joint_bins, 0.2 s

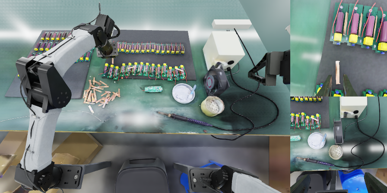R joints -14 77 98 -84 -6 -11, 272 -359 304, 45 0 -89, -2 -100 -1, 92. L joints -17 149 137 -53 -11 -22, 583 163 50, 46 6 -89, 13 -99 -1, 20. Camera 81 -45 566, 43 2 -90, 2 -100 -1

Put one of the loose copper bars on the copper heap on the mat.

128 128 128 128 128 128 255 128 128 126 129 128 128 55
